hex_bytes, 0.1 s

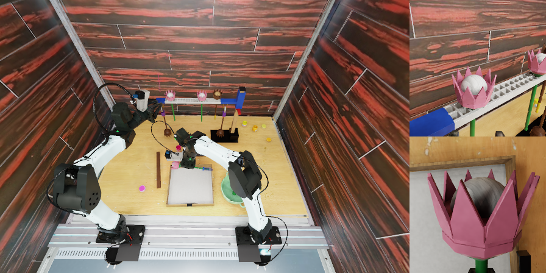R -84 759 413, -26 96 2, 5 -1 100, 8. L -213 513 611, 59 -1 81, 81 -1 -59, 26. Camera 859, 2 78 63, 100 -2 0

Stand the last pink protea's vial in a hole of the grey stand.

7F483B7A27DF8D2892EE7800800800800800800B1E
